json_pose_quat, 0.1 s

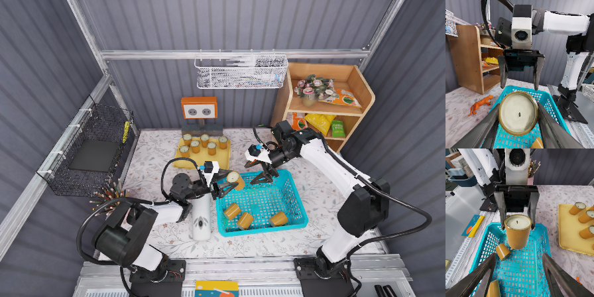R 273 -42 242, -19 80 -57, 98 17 -9, 72. L 259 24 234, 22 -97 10, -97 -21 14, 52. Camera -123 60 873, 63 0 -77, -2 -100 -1
{"right": {"position": [0.273, -0.042, 0.242], "rotation": [0.379, -0.587, -0.663, -0.268], "gripper": 0.072}, "left": {"position": [0.259, 0.024, 0.234], "rotation": [0.502, 0.551, -0.381, 0.547], "gripper": 0.052}}

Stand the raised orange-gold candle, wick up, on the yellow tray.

{"right": {"position": [0.258, -0.050, 0.225], "rotation": [0.395, -0.658, -0.615, -0.182]}, "left": {"position": [0.291, 0.038, 0.234], "rotation": [0.465, 0.581, -0.344, 0.572], "gripper": 0.011}}
